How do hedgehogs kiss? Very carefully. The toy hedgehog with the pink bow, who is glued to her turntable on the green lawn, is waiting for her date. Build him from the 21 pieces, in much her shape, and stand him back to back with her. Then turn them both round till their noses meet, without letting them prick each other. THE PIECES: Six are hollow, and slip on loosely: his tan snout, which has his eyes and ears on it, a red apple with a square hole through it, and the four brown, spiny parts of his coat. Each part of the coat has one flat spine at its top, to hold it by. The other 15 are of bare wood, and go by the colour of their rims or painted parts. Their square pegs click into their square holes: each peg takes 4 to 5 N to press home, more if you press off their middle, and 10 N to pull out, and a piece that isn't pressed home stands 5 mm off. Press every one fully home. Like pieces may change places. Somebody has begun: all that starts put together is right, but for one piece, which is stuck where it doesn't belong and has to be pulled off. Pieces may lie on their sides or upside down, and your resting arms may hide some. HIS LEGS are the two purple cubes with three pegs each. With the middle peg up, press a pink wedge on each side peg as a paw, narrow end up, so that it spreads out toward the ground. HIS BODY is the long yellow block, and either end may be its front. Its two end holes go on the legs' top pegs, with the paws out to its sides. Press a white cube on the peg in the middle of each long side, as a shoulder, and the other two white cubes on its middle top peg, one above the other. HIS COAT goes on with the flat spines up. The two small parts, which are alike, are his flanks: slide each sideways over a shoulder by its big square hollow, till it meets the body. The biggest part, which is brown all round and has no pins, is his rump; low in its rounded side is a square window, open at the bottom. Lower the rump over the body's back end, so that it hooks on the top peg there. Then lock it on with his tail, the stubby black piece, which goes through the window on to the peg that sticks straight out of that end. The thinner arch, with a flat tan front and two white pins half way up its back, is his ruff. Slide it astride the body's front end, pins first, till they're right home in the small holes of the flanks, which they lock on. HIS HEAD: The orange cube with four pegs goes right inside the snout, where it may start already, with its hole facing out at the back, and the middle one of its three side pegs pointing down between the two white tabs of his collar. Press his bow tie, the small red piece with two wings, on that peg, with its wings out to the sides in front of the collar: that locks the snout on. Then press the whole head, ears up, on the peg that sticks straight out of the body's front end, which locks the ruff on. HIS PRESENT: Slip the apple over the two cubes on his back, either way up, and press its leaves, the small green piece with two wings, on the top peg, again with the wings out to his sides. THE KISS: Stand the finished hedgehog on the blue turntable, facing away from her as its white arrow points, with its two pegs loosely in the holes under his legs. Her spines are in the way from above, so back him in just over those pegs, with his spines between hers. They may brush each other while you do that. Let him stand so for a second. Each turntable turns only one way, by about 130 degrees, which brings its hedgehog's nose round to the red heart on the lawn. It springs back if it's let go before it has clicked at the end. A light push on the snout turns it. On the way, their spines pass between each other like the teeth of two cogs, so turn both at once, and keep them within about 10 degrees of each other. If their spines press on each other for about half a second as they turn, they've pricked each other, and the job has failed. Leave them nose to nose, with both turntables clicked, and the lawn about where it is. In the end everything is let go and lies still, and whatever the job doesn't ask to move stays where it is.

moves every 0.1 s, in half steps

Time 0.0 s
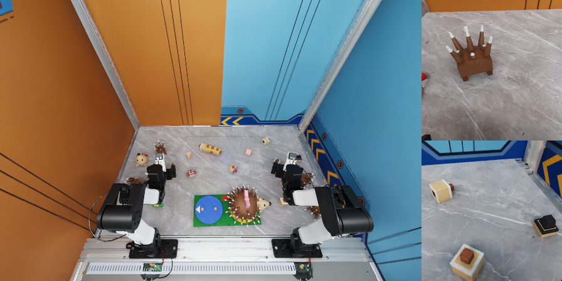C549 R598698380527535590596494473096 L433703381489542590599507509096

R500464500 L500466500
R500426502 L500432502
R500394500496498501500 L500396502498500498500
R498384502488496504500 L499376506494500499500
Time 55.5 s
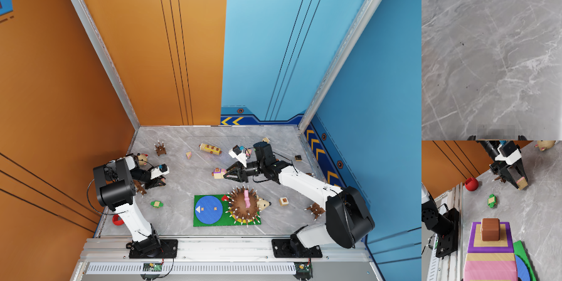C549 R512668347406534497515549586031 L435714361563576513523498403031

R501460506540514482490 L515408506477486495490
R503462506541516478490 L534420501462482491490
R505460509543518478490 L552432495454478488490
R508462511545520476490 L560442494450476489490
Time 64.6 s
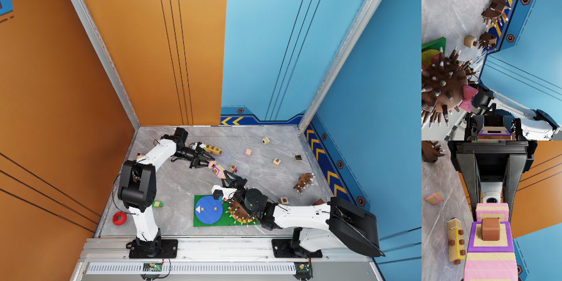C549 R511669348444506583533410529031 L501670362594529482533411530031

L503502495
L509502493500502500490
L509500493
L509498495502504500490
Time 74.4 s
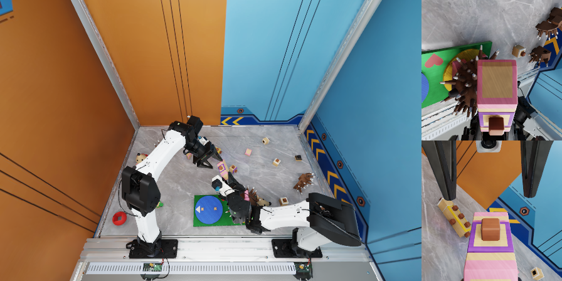C549 R515673349480508598574436521031 L505665356569571484572434521056

R502506500 L529530494505496505500
R502506500 L530532498505496503500
R502506498 L519522507506494503500
R502506500 L514516510506494501500
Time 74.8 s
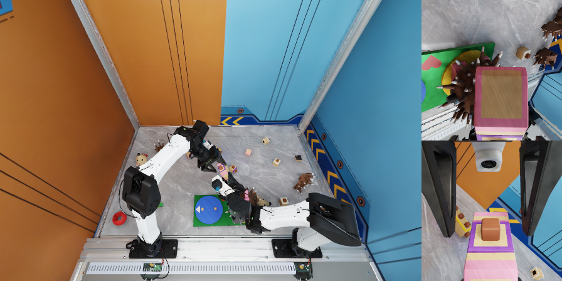C549 R515673349480508598574436520031 L509669354568572484574436522056

R502506500 L513512508506496501500
R502506498 L513512504
R502506500 L514514502
R502506500 L512518500
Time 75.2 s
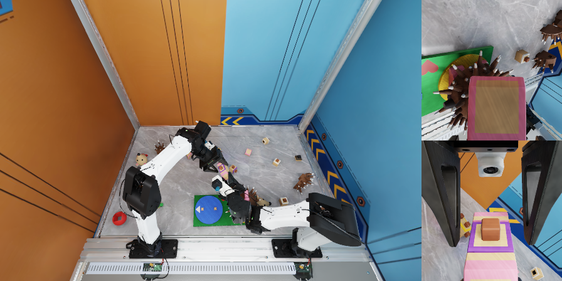C549 R515673349480508598574436520031 L511671354568572486573436522056

R502506498 L512518502
R502506498 L510516503
R502506498 L506510503
R502506500 L503510504
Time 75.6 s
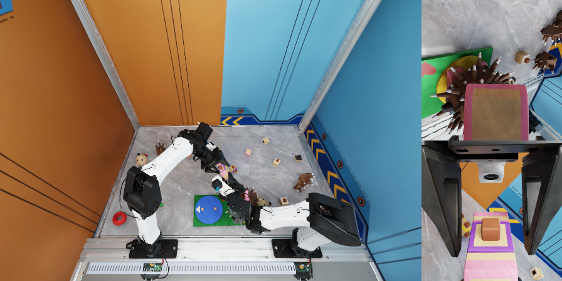C549 R515673349480508598574436520031 L513672354568572486573435522056

R502506500 L501508504
R502506500 L500508502
R502506500 L500506502
R502506500 L500508502
R502506500 L500506502
R502506500 L500508502
R502506500 L500508502
R502504500 L500508502
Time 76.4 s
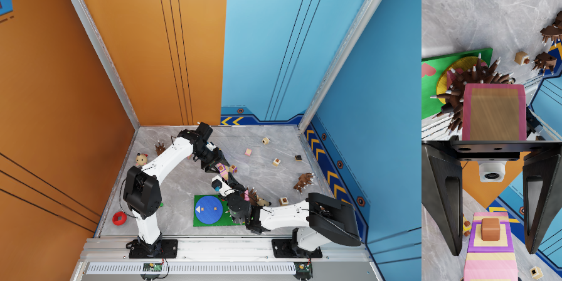C549 R515674349481509598574435520031 L513672355568572486573435522056

L500508502
L500508502
L500506500
hold
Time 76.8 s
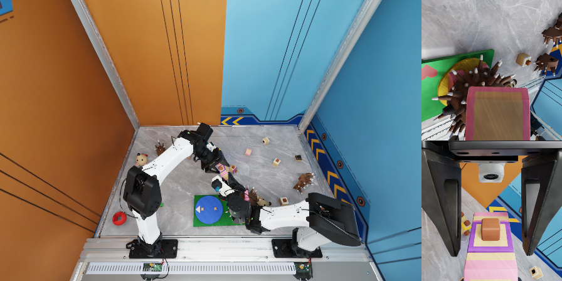C549 R515674349481509598573435520031 L513673355567573487574436522056

hold
hold
hold
L500498500502500500460
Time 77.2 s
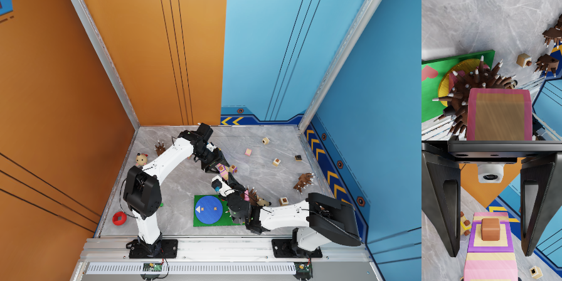C549 R515674349481509598573435520031 L513673355567573487574436522047

L500498500500500500460
L500496500500500500464
L500496500500500500470
L500496500500500500470
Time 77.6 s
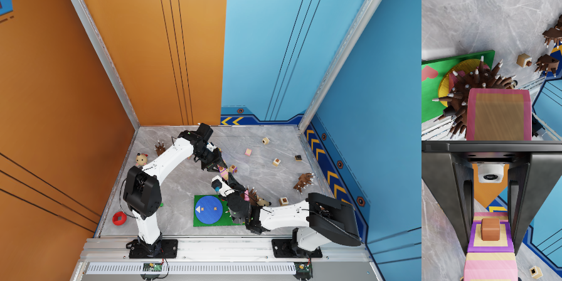C549 R515674349481509598573435520031 L513673355567573487574436521032

L500496500500500498470
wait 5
R500502500500500500526
R500500500500500500526
R500502500500500500523
hold
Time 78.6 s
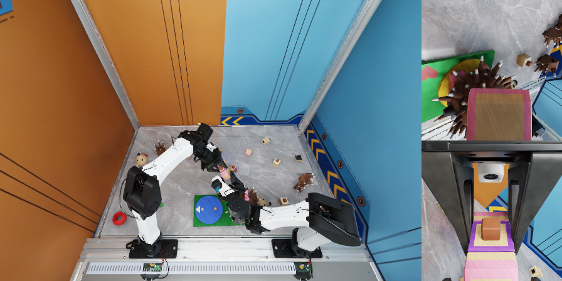C549 R515674349481509598573435520055 L513673355567573487574436521031

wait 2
R505498479 L502500498
R508496457 L502500498
R512494440
R520486439
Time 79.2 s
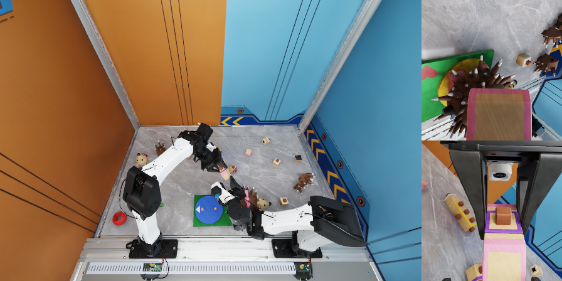C549 R515674343478509597571434522056 L513673355567573487574436521032

R521488463499506504500 L484510512493488507490
R520494485498508502500 L467520523485474512490
R516498500498506502500 L452528531480464519490
R510498503 L441536538477458523490
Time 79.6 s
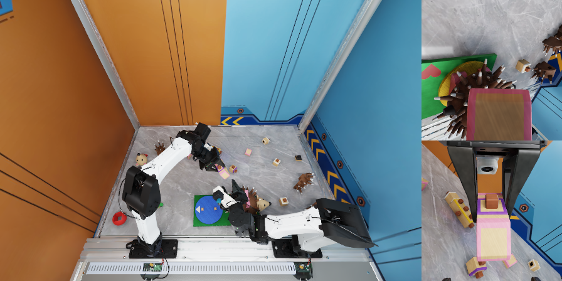C549 R516673338479509597572434521056 L511674356567573489573438530031

R508496503 L439540539475456528490
R508496503 L440548534474456530490
R508496503 L449562527472454530490
R506494501 L457576524470454530490
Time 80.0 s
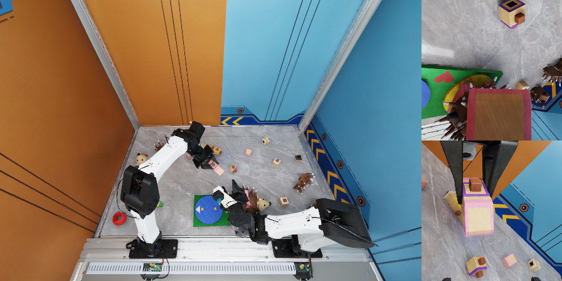C549 R516674338479509597572434521056 L503677361561579495569450552031

R506494501 L468592516468454531490
R506494501 L476596517470452532490
R506494503 L480600517470452532490
R506494503 L484600516470452532490
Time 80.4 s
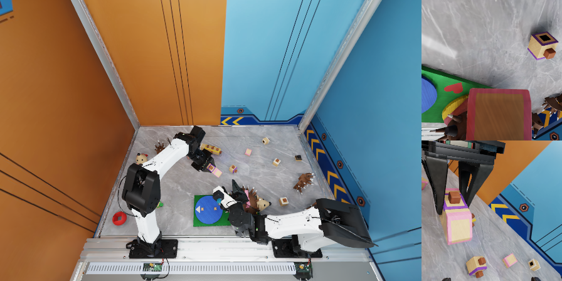C549 R516674338479509597572434521056 L500687363554584496560465572031

R506494503 L487600512470452532490
R506494501 L491600509472452532490
R506494501 L489600506472452532490
R506494501 L487600506472452532490
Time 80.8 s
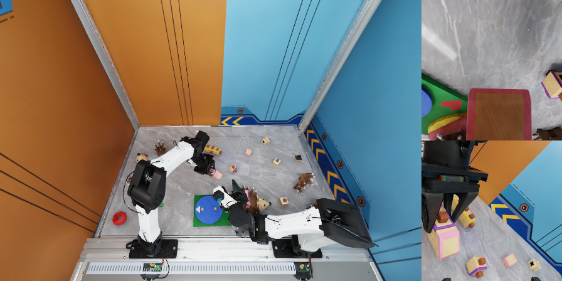C549 R517673338479509597573435521056 L500697363545589496545481587031

R504494501 L484600504472454532490
R504496501 L484596502472460530490
R504496501 L484588498475466528490
R504496501 L483578496481476523490
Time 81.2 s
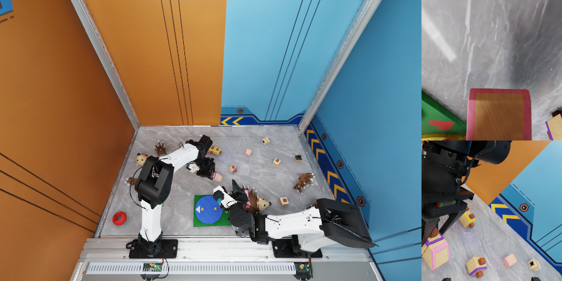C549 R517673338479509597573435521056 L500707364539592493530494595031

R504496501 L483568496486484518490
R504496501 L485562494490492515490
R504496501 L485560494492496515490
R504496501 L485558492492498515490
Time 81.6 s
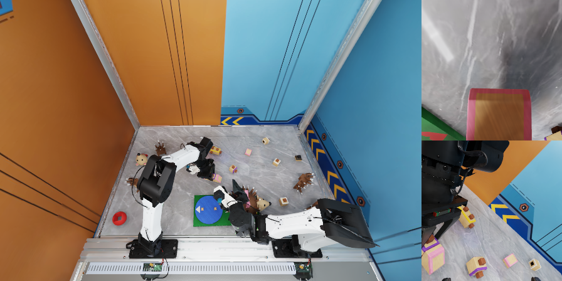C549 R517673338479509597573435521056 L500711364538592493526496596031

L485554492492498515490
L485542492494498513490
L485532492494498513490
L485528492494498513490
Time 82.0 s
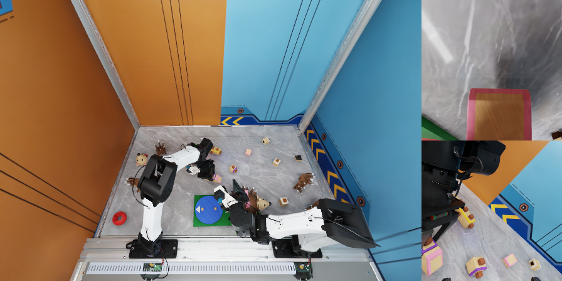C549 R517673338479509597573436521056 L500712365538592494526496597031

L485528492494498513490
L485528492494498513490
L485528492494498513490
L485528492494500513490
L485528492494500513490
L487526492493500511490
L489526491493500511490
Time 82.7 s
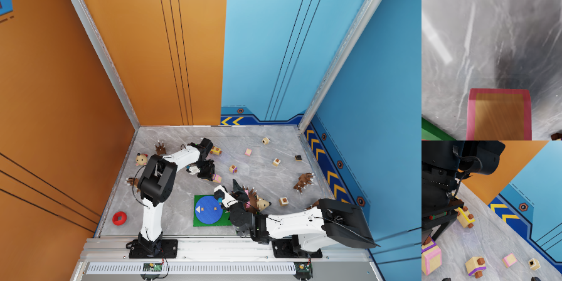C549 R517673339480509598573436521056 L500713365537593494525496597031

L488526489493500509490
L488526489493500509490
L488526489493500509490
L489526491493500509490
L489526491493500509490
L489524491493500509490
L491520491495500509490
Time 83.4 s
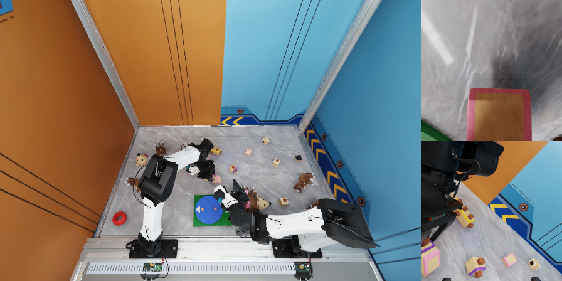C549 R517673339480509598573436521056 L500713365536593494526497597031

L491518491495500507490
L491518491495500507490
L491518491495500507490
L491516491495500507490
L493516493495500507490
L493516493495500507490
L493516493495500507490
L493516493495500507490
L493516493495500507490
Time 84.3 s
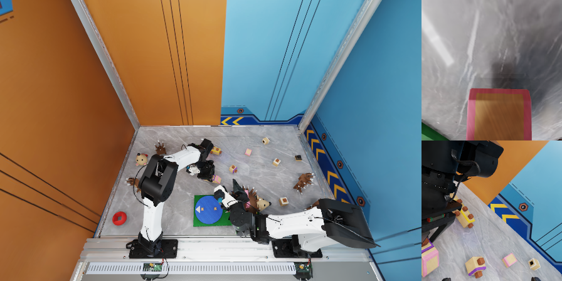C549 R517673339480509598573435521056 L499714364535593493526497597031

L493514495495500505490
L495508497
hold
hold
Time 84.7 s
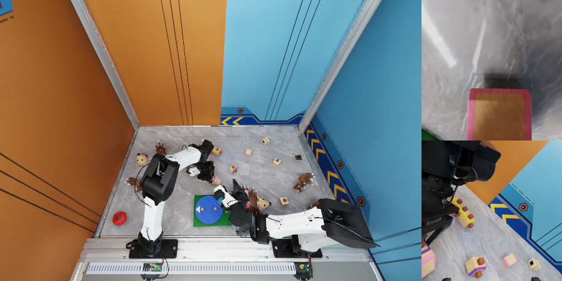C549 R517673339480509598573435521056 L499716364534594492526499597031

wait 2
L496504501
L496510501
L496514501
L494518501
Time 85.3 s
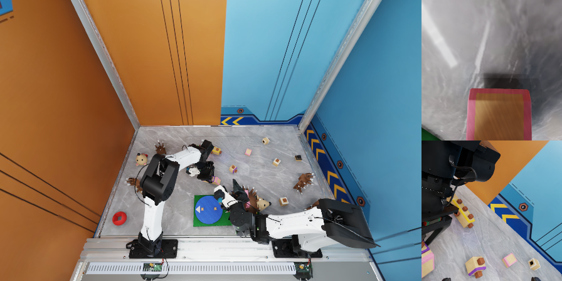C549 R517673339480509598573435521056 L499716363533594491526500597031

L494522499
L494518501
L496514501
L496510503
